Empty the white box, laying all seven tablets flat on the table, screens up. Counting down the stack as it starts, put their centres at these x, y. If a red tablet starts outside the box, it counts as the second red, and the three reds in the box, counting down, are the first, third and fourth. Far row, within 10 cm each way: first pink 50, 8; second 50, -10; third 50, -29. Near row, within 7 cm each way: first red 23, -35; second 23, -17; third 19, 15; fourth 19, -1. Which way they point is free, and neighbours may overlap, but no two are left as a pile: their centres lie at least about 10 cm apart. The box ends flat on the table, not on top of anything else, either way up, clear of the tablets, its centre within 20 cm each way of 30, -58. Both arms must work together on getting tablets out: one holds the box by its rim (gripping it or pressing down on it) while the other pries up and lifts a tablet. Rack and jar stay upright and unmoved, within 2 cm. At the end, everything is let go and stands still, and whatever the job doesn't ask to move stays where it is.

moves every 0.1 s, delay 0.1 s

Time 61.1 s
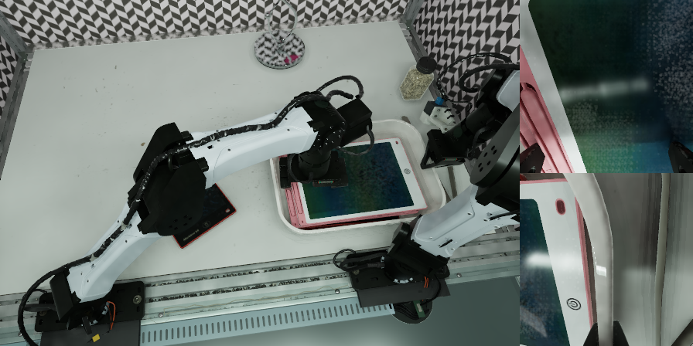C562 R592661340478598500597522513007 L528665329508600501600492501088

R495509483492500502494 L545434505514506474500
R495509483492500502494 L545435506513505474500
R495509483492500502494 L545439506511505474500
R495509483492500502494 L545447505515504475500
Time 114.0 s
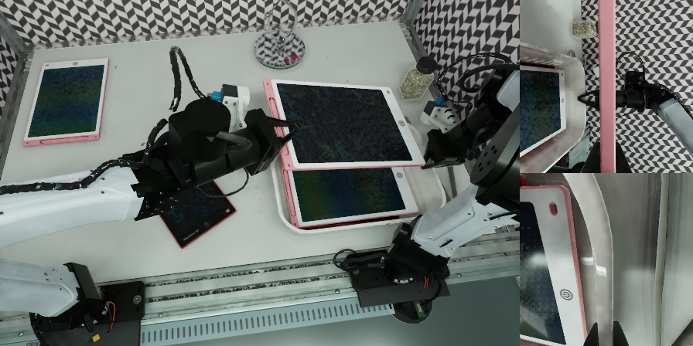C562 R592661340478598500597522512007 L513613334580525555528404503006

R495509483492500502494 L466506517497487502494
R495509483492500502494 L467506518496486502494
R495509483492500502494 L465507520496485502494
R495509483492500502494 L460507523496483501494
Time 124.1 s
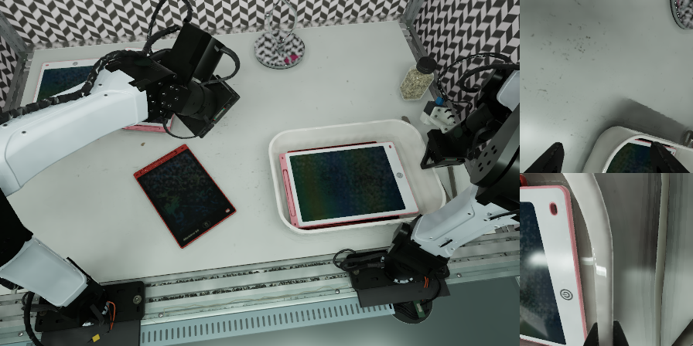C562 R592661340478598500597522512007 L481637357526585545569451553062

R495509483492500502494 L525516468485517511500
R495509483492500502494 L526516467486517512500
R495509482492500502494 L524516466486517512500
R495509483492500502494 L525516465486517513500
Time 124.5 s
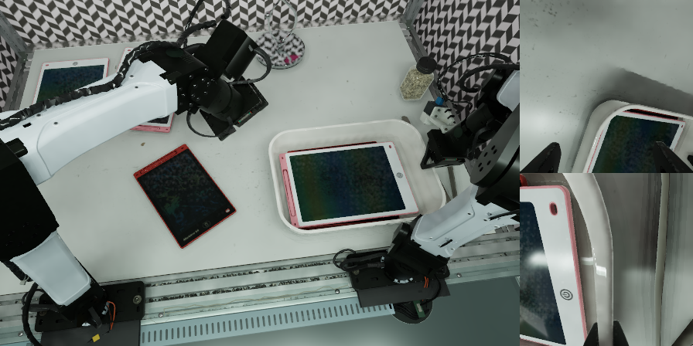C562 R592661340478598500597522512007 L496636352530589535580457542065

R495509483492500502494 L525518464486516514506
R495509483492500502494 L524519463486516514506
R495509483492500502494 L522521461486515515500
R495509483492500502494 L509520467487511514500
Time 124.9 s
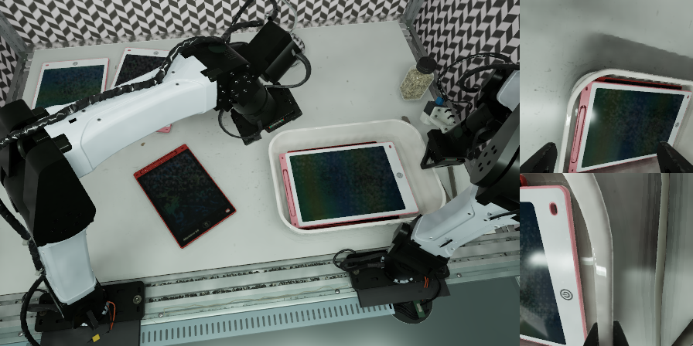C562 R592661340478598500597522512007 L511636346531592525587462530071

R495509483492500502494 L506521468488510514500
R495509483492500502494 L503522470489510515500
R495509483492500502494 L505521471490510514500
R495509483492500502494 L504522470490509514500
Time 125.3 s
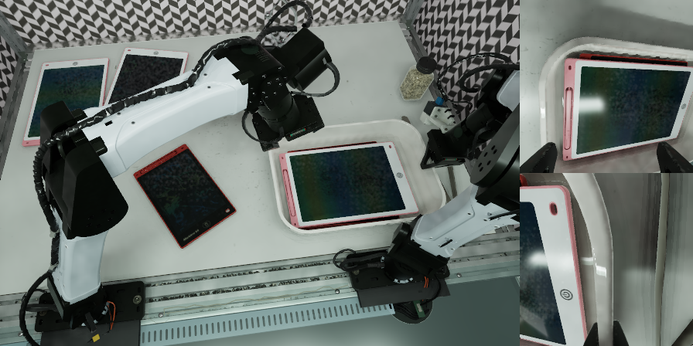C562 R592661340478598500597522512007 L518637342530593519591466524071

R495509483492500502494 L498522472490508514500
R495509483492500502494 L492520479491505513500
R495509483492500502494 L489520482491504512505
R495509483492500502494 L488521482492504512505
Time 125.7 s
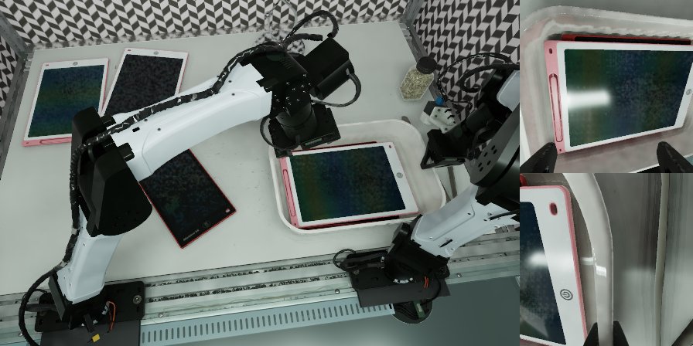C562 R592661340478598500597522512007 L524638338529595514593469519072

R495509483492500502494 L489522482492504512500
R495509482492500502494 L490522481493504512500
R495509483492500502494 L491522481493504511500
R495509483492500502494 L490521482493504511500
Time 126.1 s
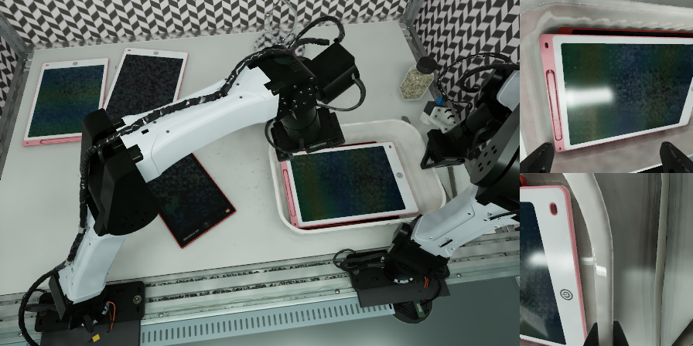C562 R592661340478598500597522512007 L526640336527595512594471517075

R495509483492500502494 L489520484493504511500
R495509483492500502494 L488518486493503511500
R495509483492500502494 L486517487494502511500
R495509483492500502494 L484517487494502510500
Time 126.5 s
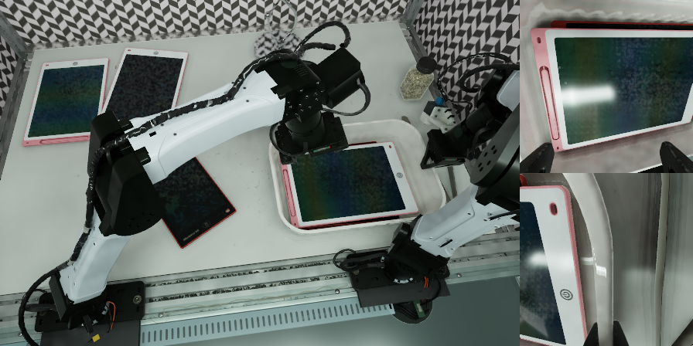C562 R592661340478598500597522512007 L527641335527596511595472515075

R495509483492500502494 L484516487494502510500
R495509483492500502494 L483517488494502510500
R495509483492500502494 L483516488494501510500
R495509483492500502494 L483516488494501510500
R495509483492500502494 L483516488494501510500
R495509483492500502494 L483516488494501510500
R495509483492500502494 L483516488494501510500
R495509482492500502494 L484516488494501510500
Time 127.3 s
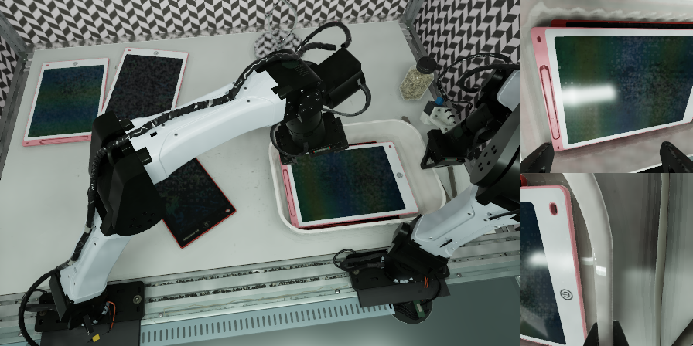C562 R592661340478598500597522512007 L527641335526596511595472515075

R495509483492500502494 L486515490495501509500
R495509483492500502494 L490512492496501507500
R495509483492500502494 L492509494497501505500
R495509483492500502494 L494507495498501504500
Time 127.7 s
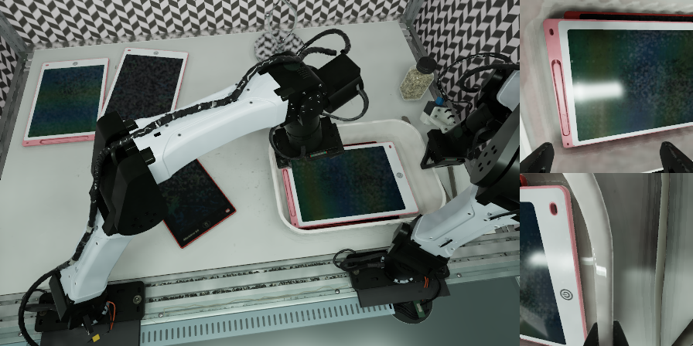C562 R592661340478598500597522512007 L525644333522597508596477515075

R495509483492500502494 L494506495498501504500
R495509483492500502494 L494506495498501504500
R495509483492500502494 L494506496498501504500
R495509483492500502494 L494506496498500504500
R495509483492500502494 L494506496498500503500
R495509483492500502494 L495505496498500503500
R495509482492500502494 L495505496498500503500
R495509483492500502494 L496503497498500503500
R495509483492500502494 L496503497498500503500
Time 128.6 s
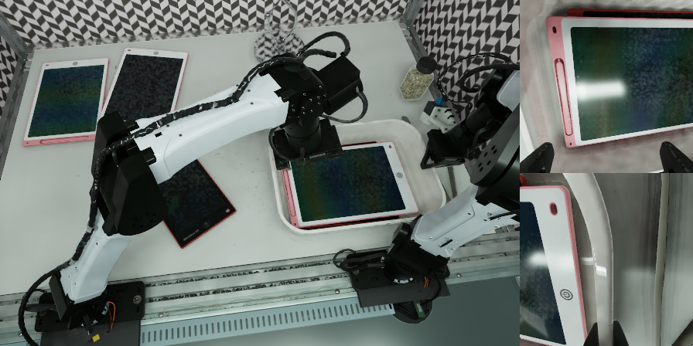C562 R592661340478598500597522512007 L524644333521598507596479515075

R495509483492500502494 L496503497498500503500
R495509483492500502494 L497502497
R495509483492500502494 L497501498
R495509483492500502494 L498500498
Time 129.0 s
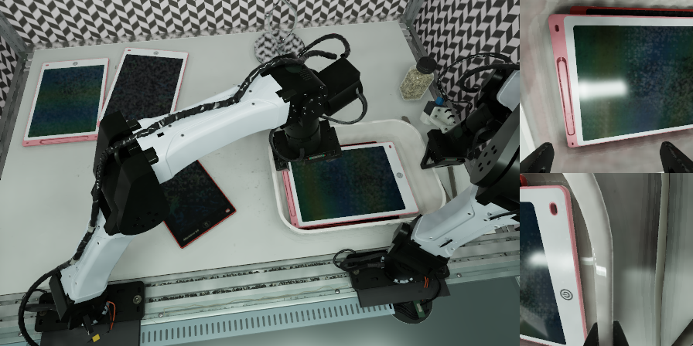C562 R592661340478598500597522512007 L524645332519598506597480515075

R495509483492500502494 L498500498
R495509483492500502494
R495509483492500502494
R495509483492500502494 L499510498499501503500
R495509483492500502494 L499519497498501506500
R495509483492500502494 L499528496497501509500
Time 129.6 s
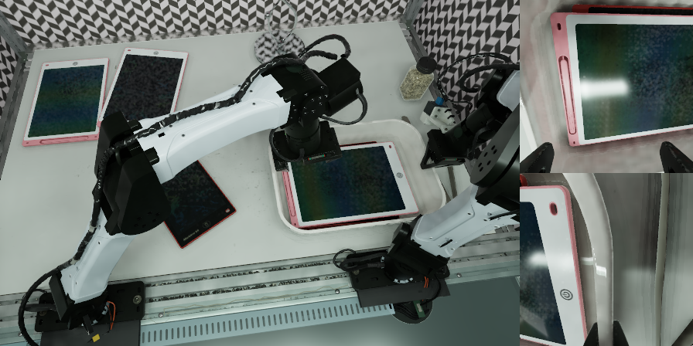C562 R592661340478598500597522512007 L524646332518598505597481515075

R495509483492500502494 L499532496497501511500
R495509483492500502494 L497531496497501511500
R495509483492500502494 L496528497498501511500
R495509483492500502494 L494523499500500510505
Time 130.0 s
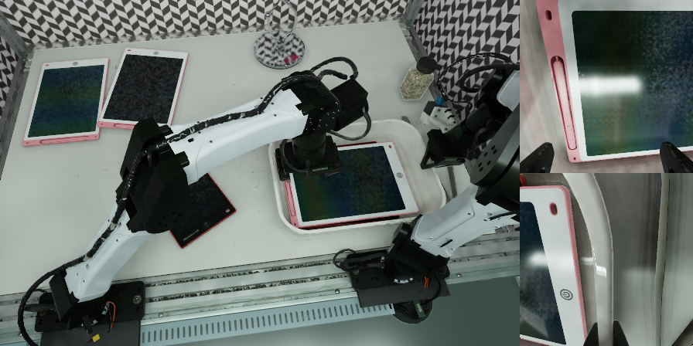C562 R592661340478598500597522512007 L525658330509600499599492514075

R495509483492500502494 L493520501501500509505
R495509483492500502494 L492519502501500508505
R495509483492500502494 L493518503501499507500
R495509483492500502494 L493520503501499506500
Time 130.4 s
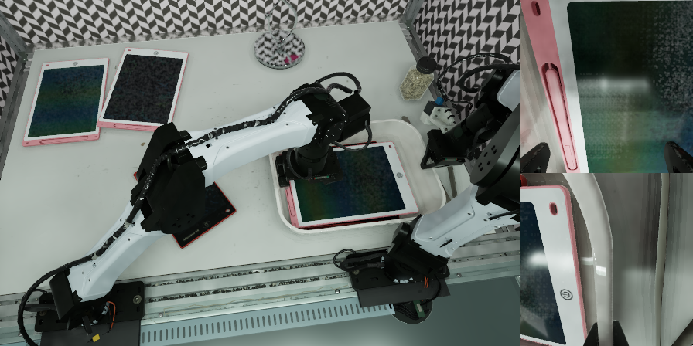C562 R592661340478598500597522512007 L525664329502600498599498513082

R495509483492500502494 L493520503501499506500
R495509483492500502494 L496517502502499502500
R495509483492500502494 L497516502501499498500
R495509483492500502494 L498514500501499495506
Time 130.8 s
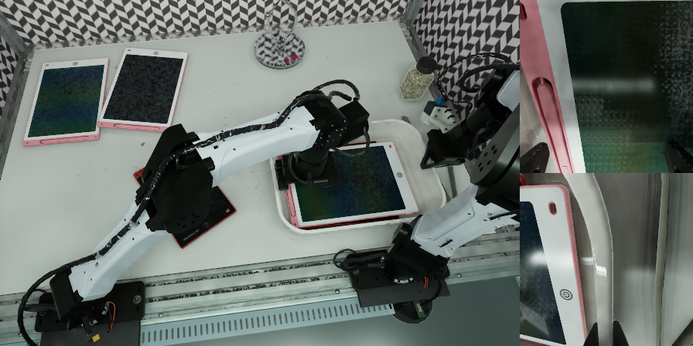C562 R592661340478598500597522512007 L524668330501600498599500513082

R495509483492500502494 L498517499500499493506
R495509483492500502494 L502518499499501494500
R495509483492500502494 L505519499499502496500
R495509483492500502494 L509520498498504496500
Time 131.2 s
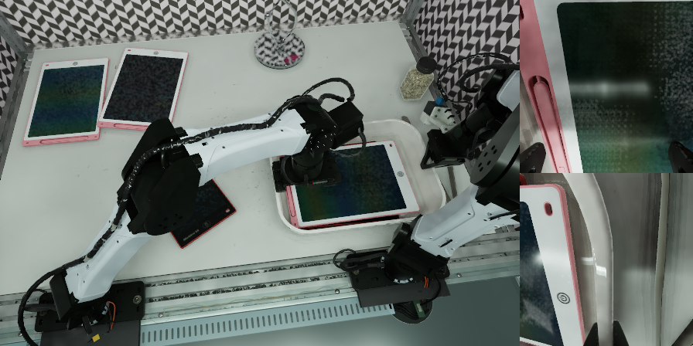C562 R592661340478598500597522512007 L525667330508600502599492513087

R495509483492500502494 L512521499498505495500
R495509483492500502494 L515521499499506494500
R495509483492500502494 L519522499499506492500
R495509483492500502494 L524520500500507490500
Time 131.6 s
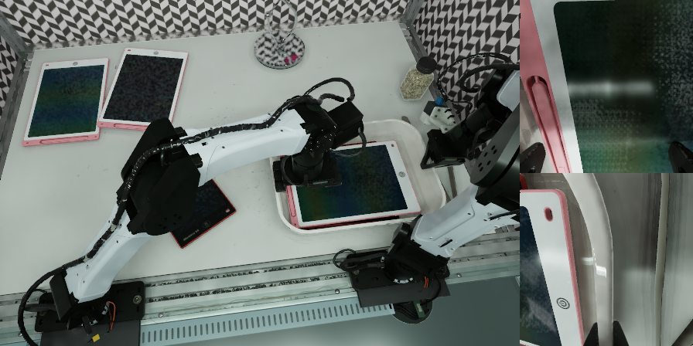C562 R592661340478598500597522512007 L525667329509600501599491510087

R495509483492500502494 L528518500501507489500
R495509483492500502494 L531517500501507488500
R495509483492500502494 L531517501501506488500
R495509483492500502494 L533516501501506487500
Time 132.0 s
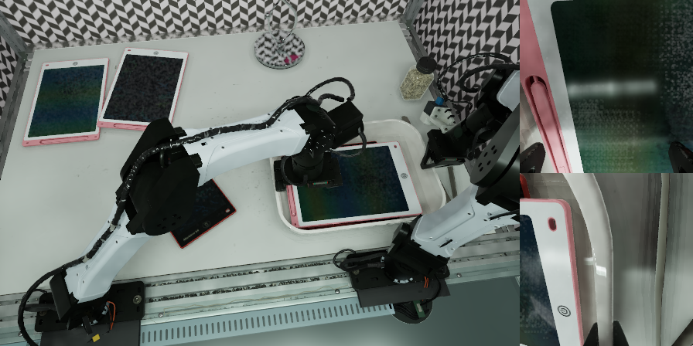C562 R592661340478598500597522512007 L526667329510599501599490506088

R495509483492500502494 L536514501501507486500
R495509483492500502494 L538514501502507485500
R495509483492500502494 L539513501502507485500
R495509483492500502494 L538513500502507485500
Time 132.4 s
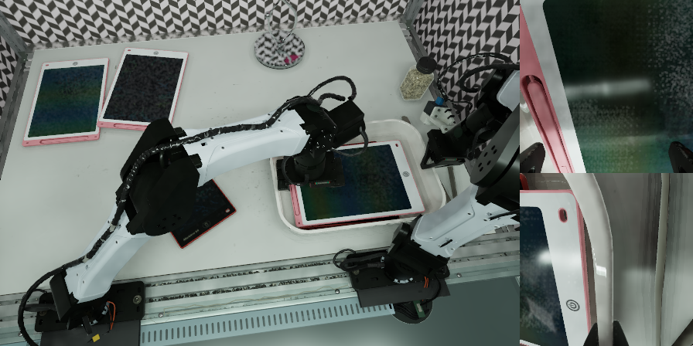C562 R592661340478598500597522512007 L528667330513599502599487503088

R495509483492500502494 L536513500502506486500
R495509483492500502494 L536513501502506486500
R495509483492500502494 L536513501502506486500
R495509483492500502494 L536513501502505486500
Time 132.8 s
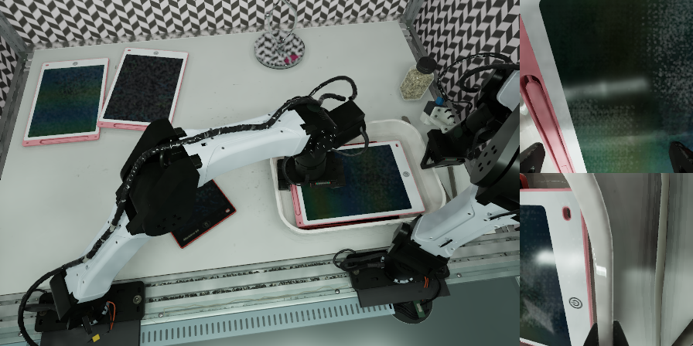C562 R592661340478598500597522512007 L528667329513599502599487502088

R495509483492500502494 L536513501501505486500
R495509483492500502494 L536513501501505486500
R495509483492500502494 L536513501501505486500
R495509483492500502494 L536513501501505486500
R495509483492500502494 L536513501501505486500
R495509483492500502494 L524511501501502491500
R495509483492500502494 L512508501500499495500
R495509483492500502494 L501505501499496500500
R495509483492500502494 L490503501498494504500
R495509483492500502494 L490506501498494504500
R495509483492500502494 L491509501498495503500
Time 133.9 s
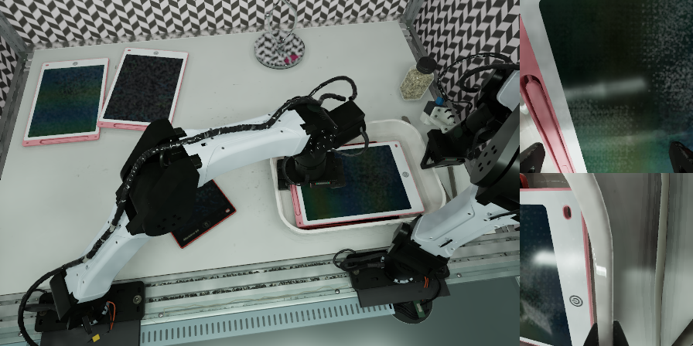C562 R592661340478598500597522512007 L528667329513599502599487503088

R495509483492500502494 L493511501498496502500
R495509483492500502494 L493514500498497502500
R495509483492500502494 L496517499498497501500
R495509483492500502494 L499519499498497501500
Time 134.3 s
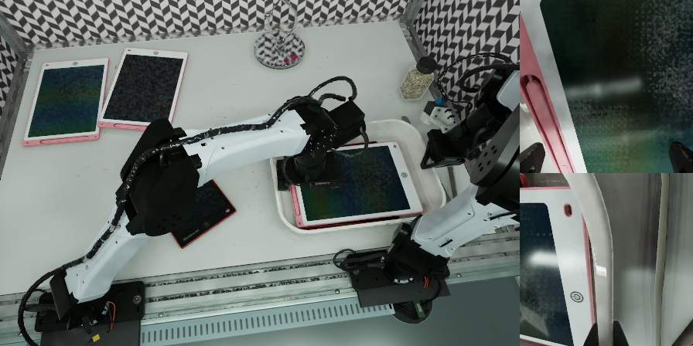C562 R592661340478598500597522512007 L527667329513599502599487504088

R495509483492500502494 L501522499497497500500
R495509483492500502494 L503525500497497500500
R495509483492500502494 L510523500498499497500
R495509483492500502494 L516521501499501495500
R495509483492500502494 L520520501499502493500
R495509483492500502494 L521519501499502493500
R495509483492500502494 L524518501500503491500
R495509483492500502494 L527517501500504490500
R495509483492500502494 L530516501501505489500
R495509483492500502494 L532515501501505488500
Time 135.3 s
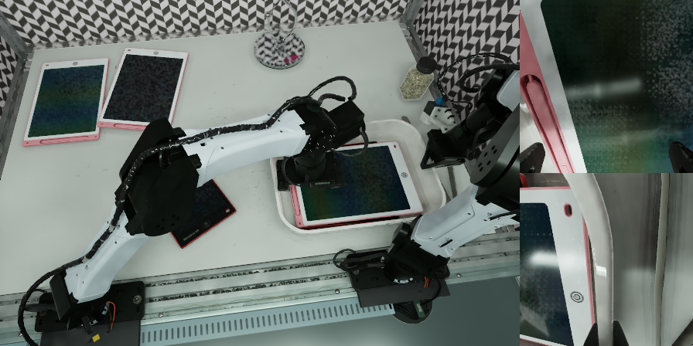C562 R592661340478598500597522512007 L528667329513599502599487503088

R495509483492500502494 L535514502502506487500
R495509483492500502494 L538513502502506486500
R495509483492500502494 L538513502502506486500
R495509483492500502494 L538513502502505486500
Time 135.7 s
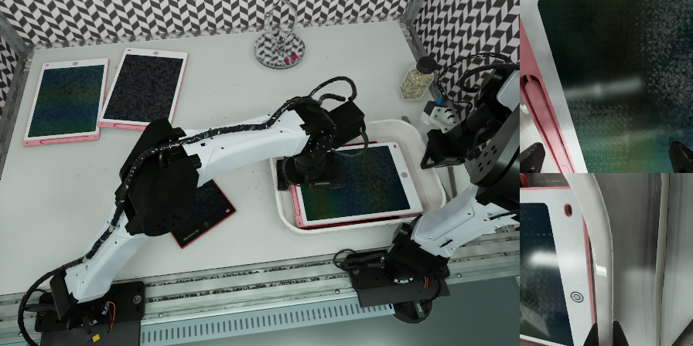C562 R592661340478598500597522512007 L528667329513599502599487502088

R495509483492500502494 L537513502502505486500
R495509483492500502494 L537513502502505486500
R495509483492500502494 L537513502502505486500
R495509483492500502494 L537513503502505486500
R495509483492500502494 L537513503502505486500
R495509483492500502494 L537513503502504486500
R495509483492500502494 L527508503501501490500
R495509483492500502494 L517504504500498495500
R495509483492500502494 L508499504499495498500
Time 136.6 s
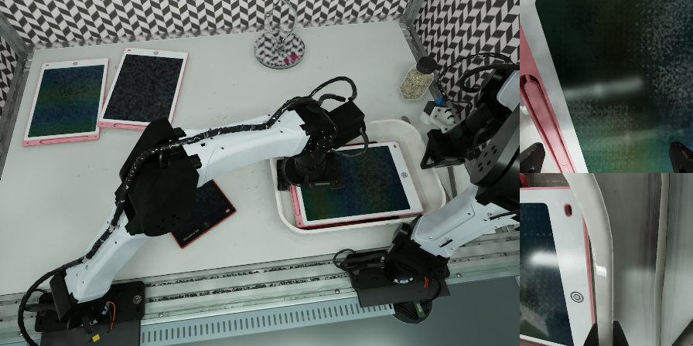C562 R592661340478598500597522512007 L528667329513599501599487501088

R495509483492500502494 L500495504499493501500
R495509482492500502494 L496493504499492502500
R495509483492500502494 L495495504499492502500
R495509483492500502494 L492499503499492504500
